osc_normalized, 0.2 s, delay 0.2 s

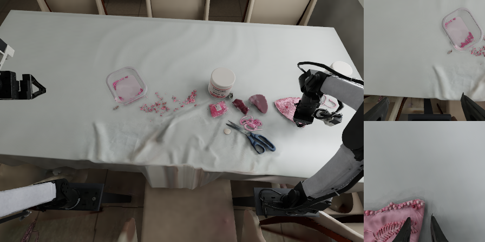R 324 -515 25, -17 -30 -94, -89 46 2, 24. L 274 445 299, 46 -1 -89, 2 -100 3, 92. Camera -3 -6 712, 42 1 -91, 3 -100 0

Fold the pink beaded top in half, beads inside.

[0.000, 0.000, 0.000, 0.000, 0.000, 0.000, 0.90, 0.000, 0.000, 0.000, 0.000, 0.000, 0.000, -1.00]
